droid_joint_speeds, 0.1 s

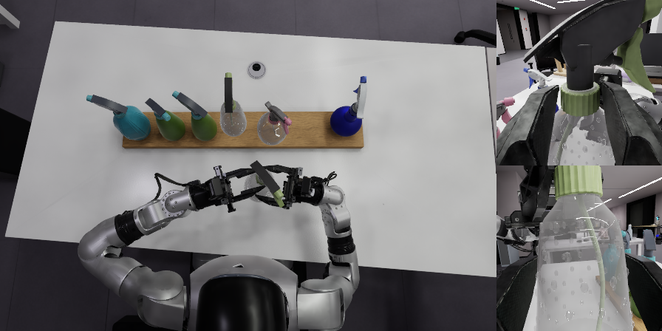R joints -3 -28 3 -18 49 12 63, 234 -39 216, 16 93 32, 99 -15 -4, 58. L joints -36 63 -45 -40 -71 -3 -9, 231 -30 272, 28 -95 13, -96 -29 -2, 28. Camera 140 -20 859, 20 2 -98, 1 -100 -2

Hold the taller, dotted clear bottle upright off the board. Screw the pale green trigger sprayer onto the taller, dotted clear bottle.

[-0.23, -0.04, 0.17, 0.07, 0.14, 0.17, 0.27, 0.77, -0.14, 0.08, 0.06, 0.41, -0.34, 0.02, -1.10, 0.70]
